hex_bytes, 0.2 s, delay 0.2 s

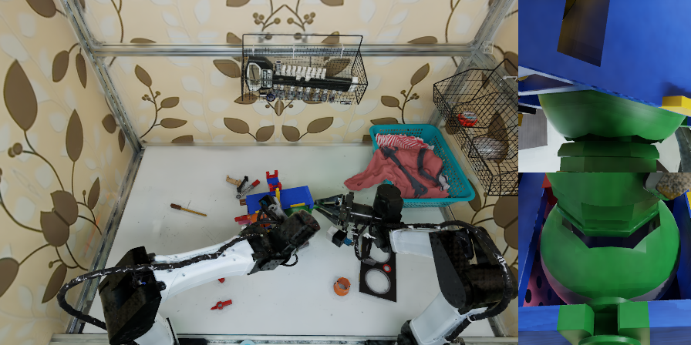R 161 732 472, -94 10 33, -5 -99 16, 16. L 96 719 399, 34 65 68, 71 -65 27, 44. Camera 893, -1 78 63, 100 2 0

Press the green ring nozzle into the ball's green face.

800800800800800800DBC7FC804801800800800FFF
